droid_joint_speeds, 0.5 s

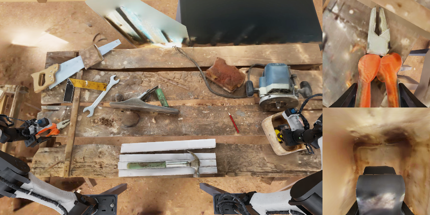R joints -42 106 72 -50 -9 -52, 282 -529 60, 19 5 -98, 19 -98 -1, 40. L joints 48 132 96 -65 25 114, 311 553 14, 21 -40 -89, -89 -46 0, 63. Camera 161 16 924, 28 0 -96, -1 -100 0

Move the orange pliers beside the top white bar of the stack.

[0.00, -0.01, 0.03, -0.04, 0.00, 0.00, 0.40, 0.01, -0.13, 0.12, -0.20, 0.04, 0.02, 0.77]
